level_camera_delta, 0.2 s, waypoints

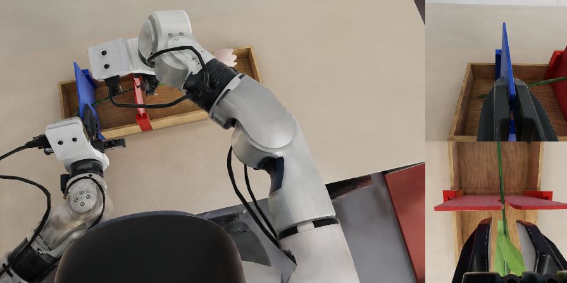R -115 588 285, -29 95 6, -24 -13 96, 23. L -217 596 233, -21 24 95, 98 -1 22, 5. Camera 682, 0 96 29, 100 0 0

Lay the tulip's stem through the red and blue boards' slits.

R510463497500501501501 L500500500500500500528
